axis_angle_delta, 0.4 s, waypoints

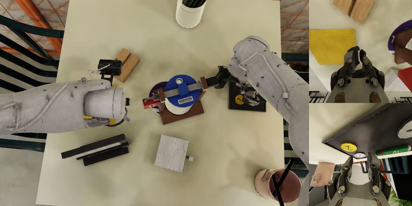R 464 -342 22, -19 -36 -91, 89 -47 0, 41. L 421 114 42, 26 0 -96, 2 -100 0, 0. Camera 215 -20 915, 23 2 -97, 7 -100 0

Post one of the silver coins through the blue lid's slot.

right position: -0.1 -0.1 -0.7; rotation: -0.69 0.57 0.45 0.3; gripper: 4.1
left position: 0.0 0.0 0.0
